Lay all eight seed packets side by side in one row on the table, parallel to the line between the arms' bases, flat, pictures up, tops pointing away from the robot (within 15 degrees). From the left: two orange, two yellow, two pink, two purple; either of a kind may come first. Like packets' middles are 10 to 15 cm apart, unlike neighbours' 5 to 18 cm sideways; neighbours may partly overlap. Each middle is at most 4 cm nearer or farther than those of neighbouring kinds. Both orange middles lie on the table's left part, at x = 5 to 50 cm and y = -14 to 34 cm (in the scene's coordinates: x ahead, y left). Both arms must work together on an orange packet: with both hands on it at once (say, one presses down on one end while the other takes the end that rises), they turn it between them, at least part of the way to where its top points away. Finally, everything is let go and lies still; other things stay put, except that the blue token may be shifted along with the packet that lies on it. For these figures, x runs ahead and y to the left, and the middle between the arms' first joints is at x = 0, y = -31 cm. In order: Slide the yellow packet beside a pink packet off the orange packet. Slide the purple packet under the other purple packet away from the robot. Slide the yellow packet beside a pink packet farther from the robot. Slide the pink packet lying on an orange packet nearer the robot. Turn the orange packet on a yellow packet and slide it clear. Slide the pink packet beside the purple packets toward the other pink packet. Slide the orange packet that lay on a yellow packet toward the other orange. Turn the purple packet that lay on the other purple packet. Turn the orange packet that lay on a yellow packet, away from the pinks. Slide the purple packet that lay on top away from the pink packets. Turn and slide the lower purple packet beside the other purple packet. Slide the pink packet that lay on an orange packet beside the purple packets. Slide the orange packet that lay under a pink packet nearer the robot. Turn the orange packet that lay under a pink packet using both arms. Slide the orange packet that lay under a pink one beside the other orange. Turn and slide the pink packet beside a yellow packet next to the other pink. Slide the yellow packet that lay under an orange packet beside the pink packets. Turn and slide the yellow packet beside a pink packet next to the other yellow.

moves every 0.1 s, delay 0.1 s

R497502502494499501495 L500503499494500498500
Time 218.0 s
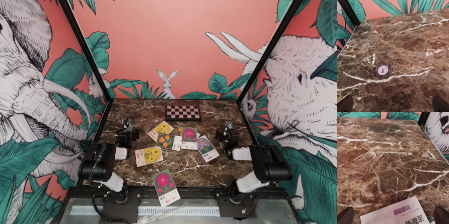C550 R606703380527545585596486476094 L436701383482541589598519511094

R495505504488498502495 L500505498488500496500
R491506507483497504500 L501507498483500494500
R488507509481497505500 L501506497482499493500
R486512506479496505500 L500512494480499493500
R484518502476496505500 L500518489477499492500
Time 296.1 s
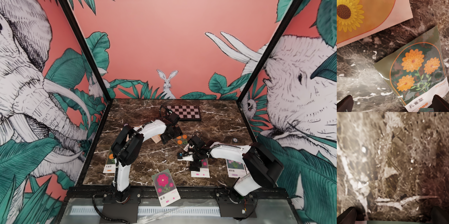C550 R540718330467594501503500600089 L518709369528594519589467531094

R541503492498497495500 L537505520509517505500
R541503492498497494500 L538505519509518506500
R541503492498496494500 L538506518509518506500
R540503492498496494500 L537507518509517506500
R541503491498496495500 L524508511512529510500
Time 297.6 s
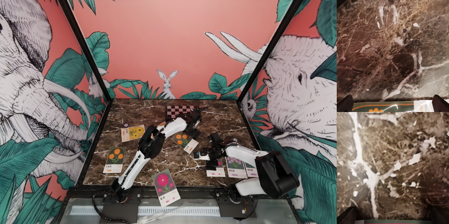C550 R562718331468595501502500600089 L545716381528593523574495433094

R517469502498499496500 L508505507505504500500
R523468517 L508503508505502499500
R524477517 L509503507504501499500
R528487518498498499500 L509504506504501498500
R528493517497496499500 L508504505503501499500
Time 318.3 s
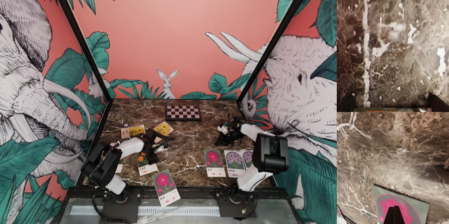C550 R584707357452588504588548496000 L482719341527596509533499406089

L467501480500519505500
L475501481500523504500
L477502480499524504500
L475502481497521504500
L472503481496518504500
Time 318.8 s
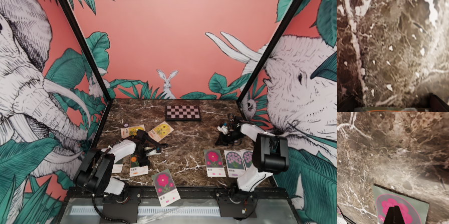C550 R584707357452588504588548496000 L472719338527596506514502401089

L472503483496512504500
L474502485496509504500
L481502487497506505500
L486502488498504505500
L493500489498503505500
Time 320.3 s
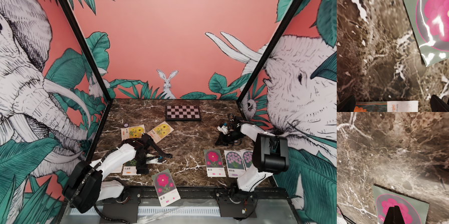C550 R584707357452588504588548496000 L474710321514599496502495400089

L514495466497479513500
L516494469498480513500
L515494469499479513500
L515493468500479512500
L512492468501480512500
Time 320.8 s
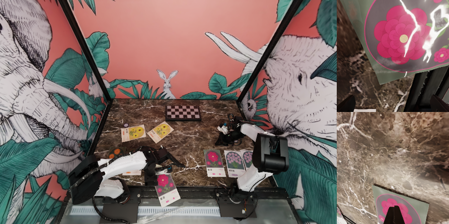C550 R584707357452588504588548496000 L482711305499600491515491401089

L508497471501480511500
L504501476502481510500
L501504480502483509500
L501503483502486507500
L502502487502488506500
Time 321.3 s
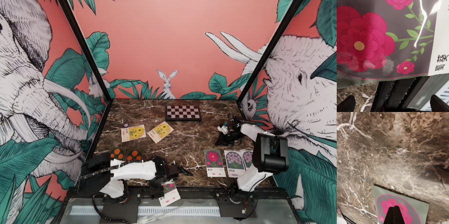C550 R584707357452588504588548496000 L485713293487599490529494404089

L504500491501490503500
L504501495501491502500
L504501497501493501500
L504502497501494501500
L503503497501495502500
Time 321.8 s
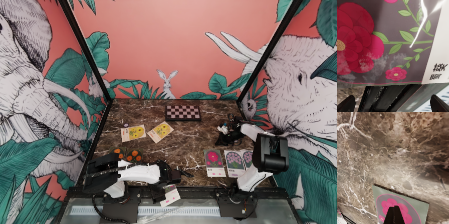C550 R584707357452588504588548496000 L485716289482598489536496407089

L502504497501495502500
L501502498501496502500
L500500499501496501500
L500498500501497501500
L499497500501497500500
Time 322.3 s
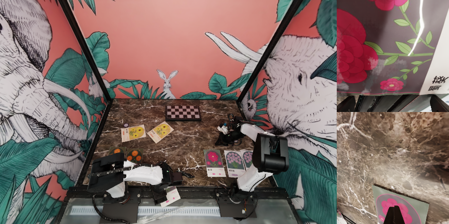C550 R584707357452588504588548496000 L486718289481597488539496408089

L498496500
L498496500
L498496500
L498496500
L498496500
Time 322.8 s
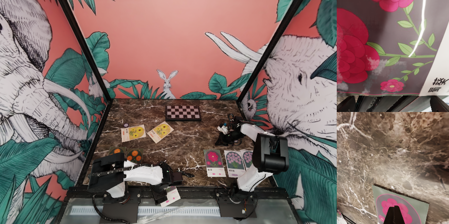C550 R584707357452588504588548496000 L486718289481597488541497409089

L498497500
L499498500
hold
hold
hold
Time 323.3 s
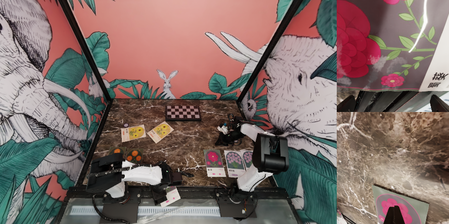C550 R584707357452588504588548496000 L486718288481597488541497409089

hold
L499504502
L497509502
L501508504
L506507505
L515504508
L520503510500499500500
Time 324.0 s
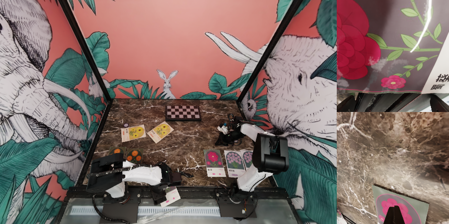C550 R584707357452588504588548496000 L485719288480597488541497409089

L525502511500495499500
L525502511500492499500
L522503509500486500500
L522504507500480500500
L521503506500476500500
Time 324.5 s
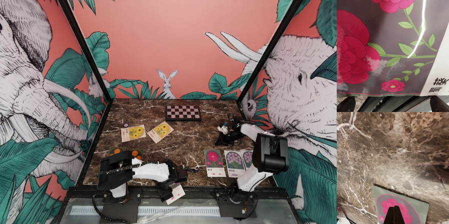C550 R584707357452588504588548496000 L493719292482598487549498413089

L522503506499473500500
L523503507499472499500
L523504508499471499500
L522504509499473500500
L522504511499476500500
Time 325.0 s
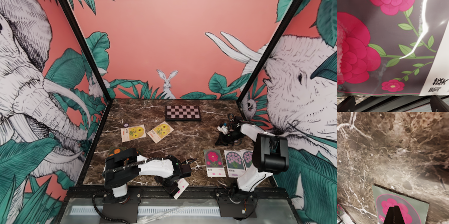C550 R584707357452588504588548496000 L501718294487598482575498434089

L521504515499483500500
L519504519499489500500
L517504521500494500500
L515505522
L513505522
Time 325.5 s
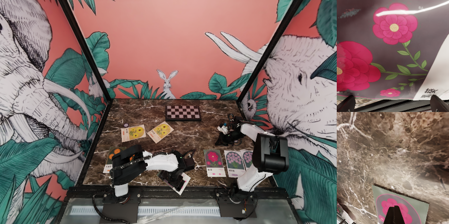C550 R584707357452588504588548496000 L508718299491598481584497445089

L513505522
L513506523
L513507524500502502500
L516507530500505502500
L519507536500507501500
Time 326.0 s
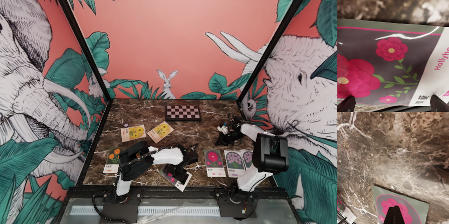C550 R584707357452588504588548496000 L515718308491597480585497448089

L515507535500514500500
L508507530500520500500
L502508523499525501500
L501508521499528502500
L501508521500529502500
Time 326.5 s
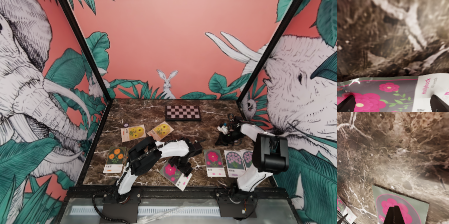C550 R584707357452588504588548496000 L520718317490598481576496435089

L502508522500530502500
L503508520500530502500
L504508520500530503500
L504508519500530503500
L505507519499530503500
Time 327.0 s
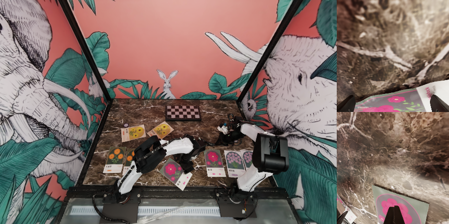C550 R584707357452588504588548496000 L524718325485598488547496412089

L506507517499530503500
L507507516499529503500
L508508514500528504500
L508509513500527504500
L511509511501523504500
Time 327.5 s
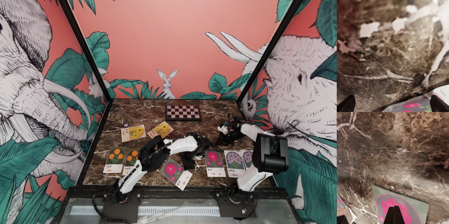C550 R584707357452588504588548496000 L529718330482598493520497402089

L514509507502520504500
L515509504501514503500
L515509502500509503500
L507509502499505504500
L501510502499503504500
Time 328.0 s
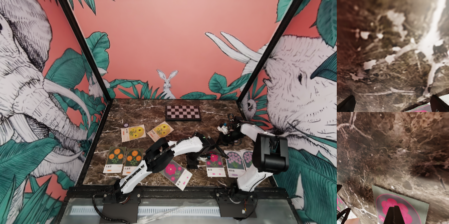C550 R584707357452588504588548496000 L536718333481598499503500400089

L493508501499503504500
L491507501499503503500
L492494501499502503500
L494479501499502502500
L497478503
